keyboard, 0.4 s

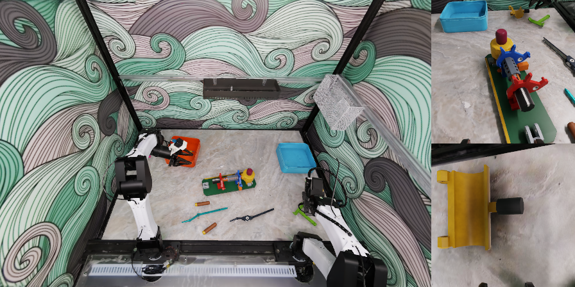R 464 823 324, 46 83 32, 0 36 -93, 27. L -119 692 492, 93 36 -4, -6 3 -100, 46. Camera 887, 0 76 65, 100 -1 0

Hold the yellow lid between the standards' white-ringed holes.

R> r1 x1 L> x1
